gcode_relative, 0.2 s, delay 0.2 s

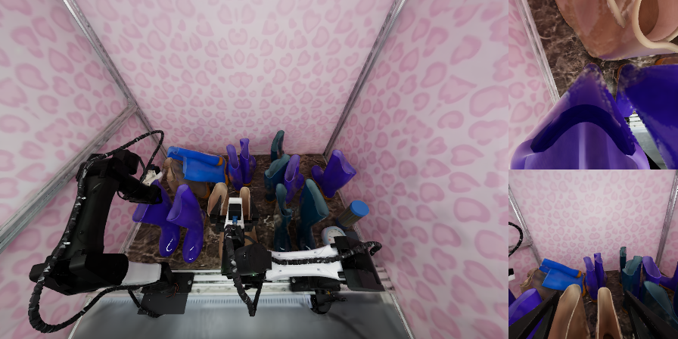R 187 -1 366, 100 3 5, 3 -99 -14, 92. L 256 348 245, 14 -1 -99, -12 -99 -1, 48. Camera -45 -63 799, 64 0 -77, -1 -100 -1

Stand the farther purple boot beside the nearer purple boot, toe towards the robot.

T1 G91 G1 X0.0 Y0.0 Z0.0 A0.1 B-0.1 C-0.1 S92.9
T2 G91 G1 X0.1 Y-0.3 Z0.2 A0.2 B-0.1 C-0.1 S5.0
